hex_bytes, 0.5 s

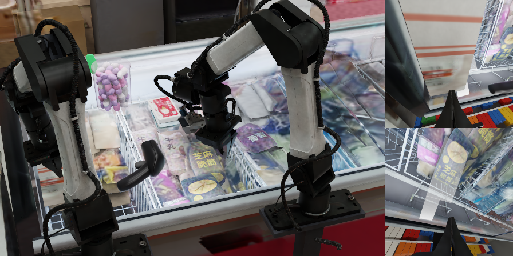R 76 918 1196, 18 98 5, 60 -15 79, 0. L -304 910 1119, 19 98 4, 93 -20 30, 0. Camera 1351, 0 58 82, 100 0 0

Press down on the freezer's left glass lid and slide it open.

8137EB8867FF807801FFF8097E8878802807802FFF
